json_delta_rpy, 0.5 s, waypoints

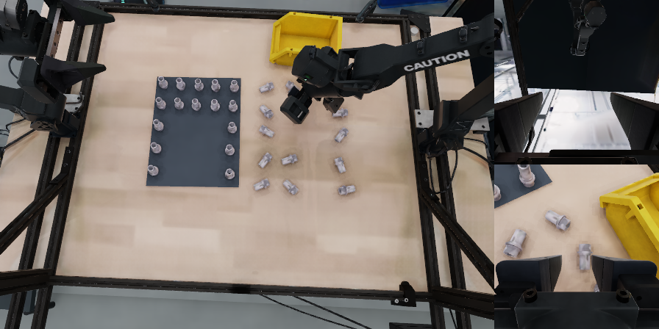R 119 -114 54, 40 39 -83, 83 -53 15, 35. L 0 223 362, 0 -100 -4, 100 0 1, 80. Camera -296 -3 768, 28 0 -96, 4 -100 1

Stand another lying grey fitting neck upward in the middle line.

{"right": {"position": {"x": 4.0, "y": -25.1, "z": -4.5}, "rotation": {"roll": -1.9, "pitch": -0.6, "yaw": -1.5}, "grip": 0.44}, "left": {"position": {"x": 0.0, "y": 0.0, "z": -0.2}}}
